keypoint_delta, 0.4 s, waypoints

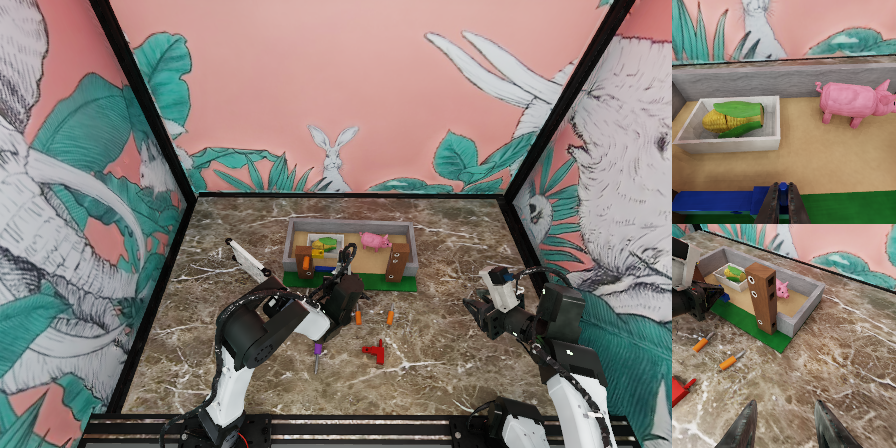R 320 692 349, -45 51 74, 86 0 52, 43. L 27 820 510, 8 32 94, 100 0 -8, 8. Camera 884, 0 77 64, 100 -1 0

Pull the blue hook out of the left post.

R500500500500500500500500500 L513493487497499500513499499
